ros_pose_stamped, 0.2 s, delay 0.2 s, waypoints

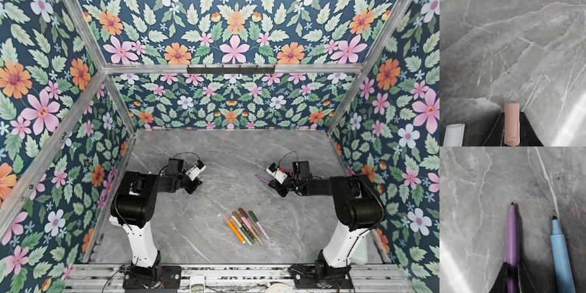R 382 -186 17, 43 55 -72, 77 -64 -2, 14. L 398 166 14, 43 -53 -73, -76 -65 3, 14. Camera -113 57 903, 64 1 -77, 0 -100 -1
right_pose: {position: {x: 0.3815, y: -0.1857, z: 0.0165}, orientation: {x: -0.840, y: -0.391, z: -0.336, w: 0.169}}
right_gripper: {position: 0.0140}
left_pose: {position: {x: 0.3983, y: 0.1658, z: 0.0139}, orientation: {x: 0.847, y: -0.383, z: 0.328, w: 0.166}}
left_gripper: {position: 0.0144}

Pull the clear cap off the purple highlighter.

right_pose: {position: {x: 0.3823, y: -0.1867, z: 0.0167}, orientation: {x: -0.840, y: -0.391, z: -0.336, w: 0.169}}
right_gripper: {position: 0.0000}
left_pose: {position: {x: 0.4027, y: 0.1656, z: 0.0145}, orientation: {x: 0.845, y: -0.385, z: 0.335, w: 0.159}}
left_gripper: {position: 0.0000}
